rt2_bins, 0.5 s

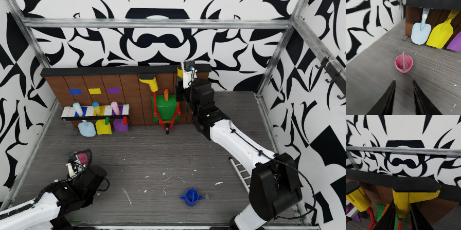R 475 -103 348, 95 30 -10, 30 -95 1, 28. L 227 290 85, 76 41 -51, 48 -88 -1, 36. Camera -127 -58 870, 63 -2 -78, 0 -100 2

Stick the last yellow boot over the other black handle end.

0 128 128 118 127 128 128 208 128 128 128 128 128 128 161
